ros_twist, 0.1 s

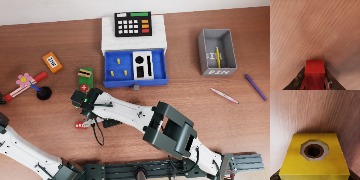R 217 103 37, 3 -19 -98, 98 20 -1, 52. L 324 612 15, 1 0 -100, 83 56 1, 18. Camera 72 30 786, 32 -2 -95, -7 -100 0

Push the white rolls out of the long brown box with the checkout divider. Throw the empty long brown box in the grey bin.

right_twist: {linear: {x: 0.005, y: 0.005, z: 0.074}, angular: {x: 0.00, y: 0.00, z: 0.00}}
right_gripper: {position: 0.010}
left_twist: {linear: {x: -0.005, y: -0.002, z: 0.063}, angular: {x: 0.00, y: 0.00, z: 0.00}}
left_gripper: {position: 0.000}
